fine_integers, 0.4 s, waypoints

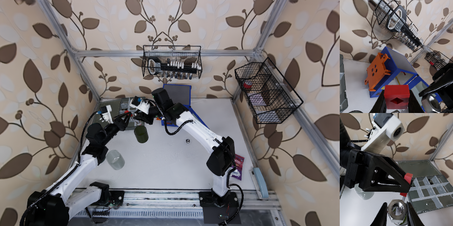R 320 122 319, 13 90 -42, 99 -11 9, 26. L 341 174 302, 84 -54 4, -44 -64 63, 28. Camera -127 -61 895, 63 2 -78, 1 -100 -2
31989,12189,31911,-15979,-15152,-11068,2614,34124,17398,30178,17336,915,14568,2785

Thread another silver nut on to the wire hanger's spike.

32550,13078,30156,-16089,-14855,-10912,0,34124,17398,30180,17327,911,14579,0
